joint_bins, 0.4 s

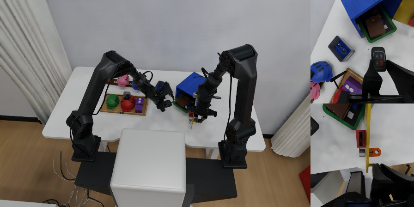R joints 27 108 -31 0 17 41, 201 -200 111, 1 1 -100, -21 -98 -1, 14. L joints -42 131 -63 1 -4 25, 328 -16 84, 35 -37 -86, -90 -39 -20, 39. Camera -478 -11 983, 67 3 -74, 5 -100 0

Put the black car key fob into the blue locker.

128 128 128 128 128 128 19 122 148 80 112 157 115 73
